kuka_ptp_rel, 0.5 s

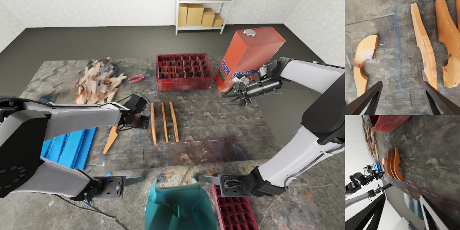R joints -14 118 91 -71 -44 -11, 380 -283 227, 8 71 -70, -8 -70 -71, 69. L joints -28 102 48 -22 -8 -22, 300 184 104, 28 3 -96, -9 -99 -5, 81. Camera 50 9 683, 46 -2 -89, -1 -100 2

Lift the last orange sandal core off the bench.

R: GRIP(70.4)
L: PTP_REL {A1 15.96, A2 -1.83, A3 -1.49, A4 -1.40, A5 6.01, A6 20.21}
L: GRIP(81.6)
